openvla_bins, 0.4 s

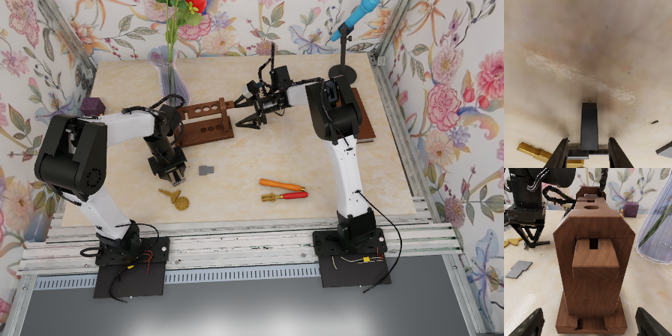R -50 -178 955, -96 29 5, -23 -86 46, 77. L -241 26 913, 9 60 79, 88 -42 21, 37. Camera 829, -1 -47 -88

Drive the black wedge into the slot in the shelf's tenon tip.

128 128 128 128 128 128 212 128 128 128 129 127 129 0
